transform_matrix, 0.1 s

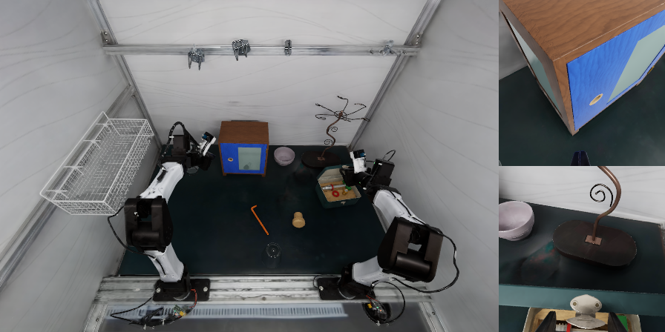R 429 -375 184, 85 17 -50, 21 -98 2, 39. L 486 217 209, 63 -53 -56, -64 -77 0, 0. Camera -130 65 883, 64 -1 -77, -1 -100 1
right matrix: 0.486 0.214 0.847 0.429 0.126 -0.977 0.174 -0.375 0.865 0.022 -0.502 0.184; gripper: 0.039
left matrix: 0.434 -0.641 0.633 0.486 -0.358 -0.768 -0.531 0.217 0.827 0.004 -0.563 0.209; gripper: 0.000

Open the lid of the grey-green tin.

right matrix: 0.537 0.144 0.831 0.471 0.090 -0.989 0.114 -0.375 0.839 0.014 -0.544 0.180; gripper: 0.040
